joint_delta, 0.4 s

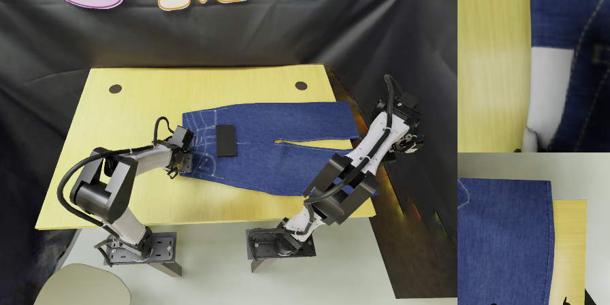R joints -47 92 90 -74 14 42, 201 -498 212, -1 -33 -94, -100 -1 1, 39. L joints -25 94 46 -25 -10 -18, 303 124 23, 35 4 -94, -7 -99 -7, 10. Camera -156 -31 877, 51 -3 -86, -4 -100 2

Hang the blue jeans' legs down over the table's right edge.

R500500500500500500501 L391593618472487373490
